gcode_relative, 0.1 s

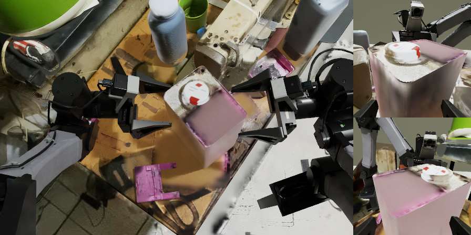R 179 -161 217, 22 97 0, 97 -22 1, 89. L 246 -25 200, -35 -94 -1, -94 35 5, 77. Camera 7 -11 853, 30 -4 -95, -32 -94 -6

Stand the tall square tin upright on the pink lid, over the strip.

T1 G91 G1 X0.0 Y0.0 Z0.0 A0.0 B0.0 C0.0 S89.5
T2 G91 G1 X0.5 Y0.0 Z-0.3 A0.0 B0.0 C0.0 S77.7
